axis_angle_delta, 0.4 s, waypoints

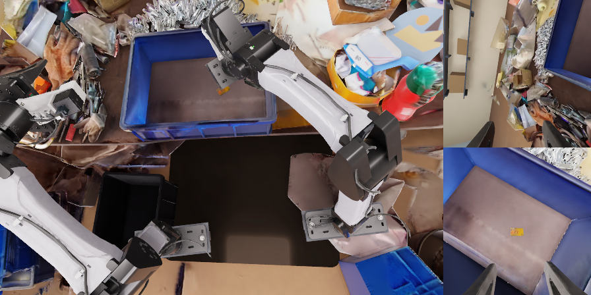R 402 17 200, 46 24 -86, 45 -89 -1, 55. L 312 325 416, 86 -30 -41, -46 -14 -87, 51. Camera 10 -3 873, 27 8 -96, -11 -99 -11

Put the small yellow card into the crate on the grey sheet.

right position: -1.5 -1.4 2.2; rotation: -0.61 0.77 -0.20 2.6; gripper: 5.6
left position: 0.0 0.0 0.0; gripper: 5.2
